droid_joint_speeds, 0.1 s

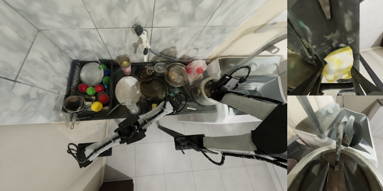R joints -24 106 48 17 38 28, 349 -581 144, 29 -81 -51, -94 -34 0, 32. L joints -63 162 143 -75 -4 44, 240 -135 12, 3 10 -99, -96 30 0, 67. Camera 172 10 666, 27 -5 -96, -6 -100 3

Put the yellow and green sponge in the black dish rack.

[0.38, -0.58, -0.26, -0.54, 0.22, 0.23, 0.65, -0.01, -1.22, -0.58, -0.10, -0.62, 0.01, 0.71]
